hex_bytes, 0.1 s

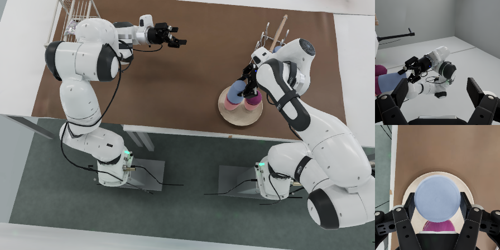R 232 976 483, -44 90 2, 4 -1 100, 65. L -17 909 694, 87 -38 -31, -40 -92 1, 87. Camera 1193, 1 95 31, 100 -1 0

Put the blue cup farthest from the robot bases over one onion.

7FF7FE805800800800B6F800800800800800800000
